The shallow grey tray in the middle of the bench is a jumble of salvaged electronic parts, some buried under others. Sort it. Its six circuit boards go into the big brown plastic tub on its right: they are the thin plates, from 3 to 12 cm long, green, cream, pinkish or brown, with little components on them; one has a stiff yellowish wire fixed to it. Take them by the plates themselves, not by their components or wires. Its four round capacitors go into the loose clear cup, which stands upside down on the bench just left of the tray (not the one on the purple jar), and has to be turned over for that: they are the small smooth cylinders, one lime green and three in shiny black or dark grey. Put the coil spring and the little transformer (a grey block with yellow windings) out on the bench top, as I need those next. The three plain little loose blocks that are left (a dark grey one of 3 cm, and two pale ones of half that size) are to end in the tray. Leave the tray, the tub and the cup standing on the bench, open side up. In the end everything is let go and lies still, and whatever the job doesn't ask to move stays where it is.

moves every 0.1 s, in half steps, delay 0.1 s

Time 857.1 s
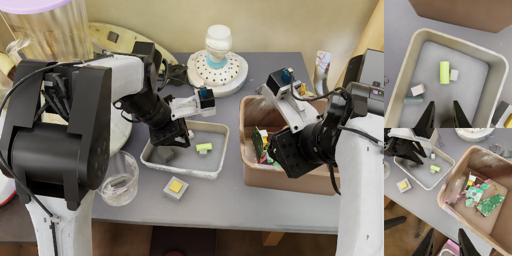C552 R536624335472583548588501548031 L498657363549587505513498401024

L500506500
hold
hold
hold
hold
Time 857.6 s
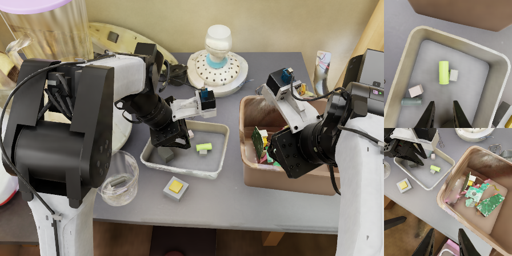C552 R536624335472583548588501548031 L498658363548587504513497401024

hold
L508508501
L514516501
L520526504
L520532506
L516528505
L510526505
L506518503
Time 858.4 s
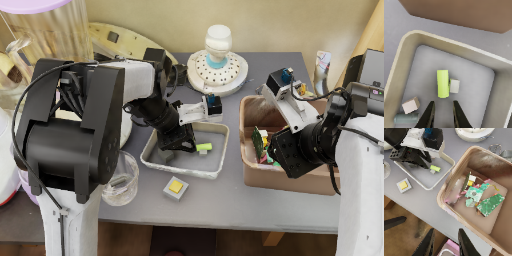C552 R536624335472583548588501548031 L501662363548588503511498401024

L502518498
L502514496
L505512494
L510512495
L514510495
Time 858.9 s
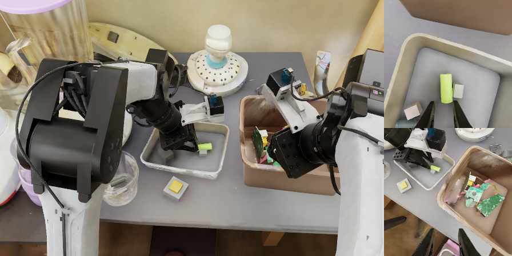C552 R536624335472583548588501548031 L502663364548587504511499401024

L518510498
L518508500
L516508501
L514510501
L508512503
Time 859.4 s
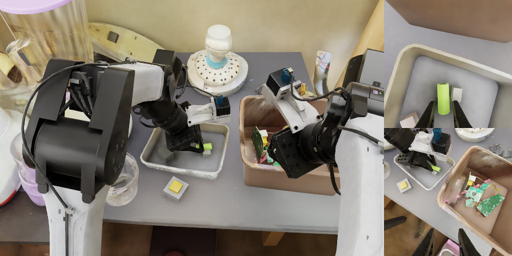C552 R536624335472583548588501548031 L506663364549587504511498401024

L504516502
L502516502
L502516502
L502516500500498502495
L502516500500498502495
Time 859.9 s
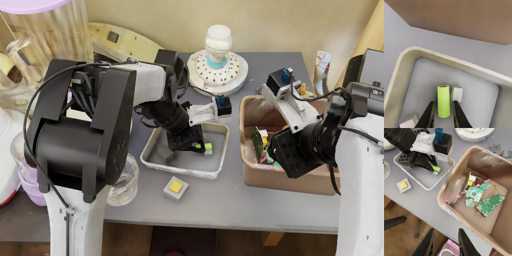C552 R536624335472583548588501548031 L506664364549587504511498401023

L500514500500498502494
L498506498500498500494
L496502496500498500494
L497502494498498500494
L497502492498498502495
